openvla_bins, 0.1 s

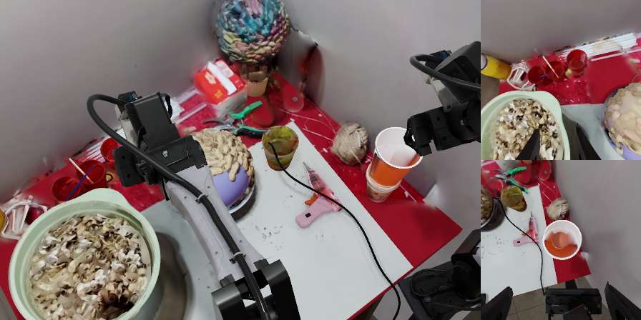R 322 -48 993, -18 10 98, 94 -29 20, 92. L -195 3 1054, -48 2 88, 84 -29 47, 32. Camera 1138, 0 -53 -85

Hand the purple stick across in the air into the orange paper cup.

128 128 128 128 128 128 255 121 127 137 128 119 129 90
